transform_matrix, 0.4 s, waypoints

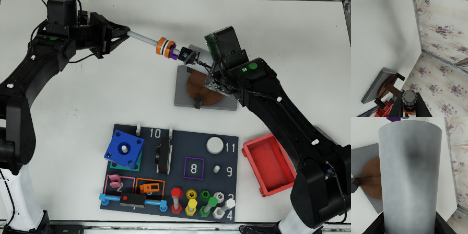R 413 -141 158, 54 3 -84, 79 -36 50, 57. L 523 111 147, 44 -76 -47, 51 -21 83, 13. Camera -23 -23 990, 34 0 -94, 1 -100 1
right matrix: 0.287 0.788 0.545 0.413 0.931 -0.362 0.033 -0.141 0.223 0.498 -0.838 0.158; gripper: 0.057
left matrix: 0.736 0.510 0.445 0.523 0.609 -0.212 -0.765 0.111 -0.295 0.834 -0.467 0.147; gripper: 0.013

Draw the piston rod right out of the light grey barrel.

right matrix: 0.285 0.789 0.545 0.413 0.932 -0.361 0.034 -0.141 0.223 0.498 -0.838 0.158; gripper: 0.016
left matrix: 0.752 0.483 0.448 0.525 0.595 -0.207 -0.776 0.111 -0.282 0.851 -0.443 0.158; gripper: 0.000
